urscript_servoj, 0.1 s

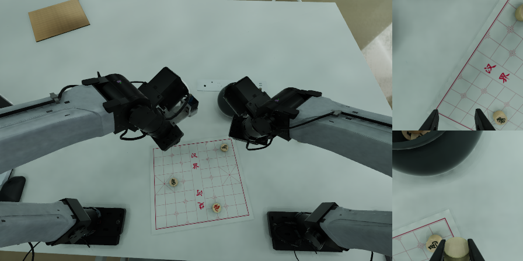R joints 38 91 58 -46 10 51, 260 -143 73, 25 -2 -97, -24 -97 -4, 25. L joints -43 93 67 -52 3 5, 236 76 101, 12 -17 -98, -75 -66 2, 41. Camera 58 -3 561, 40 1 -92, 2 -100 -1
servoj([0.6663, 1.5881, 1.0131, -0.8082, 0.1704, 0.8875]) # right
rq_move(189) # right
servoj([-0.7527, 1.6180, 1.1729, -0.9126, 0.0444, 0.0844]) # left
rq_move(145) # left

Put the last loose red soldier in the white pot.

servoj([0.7016, 1.6492, 1.1512, -0.8273, 0.1824, 0.7645]) # right
rq_move(218) # right
servoj([-0.8612, 1.4638, 0.9967, -0.7847, 0.0470, 0.0868]) # left
rq_move(144) # left
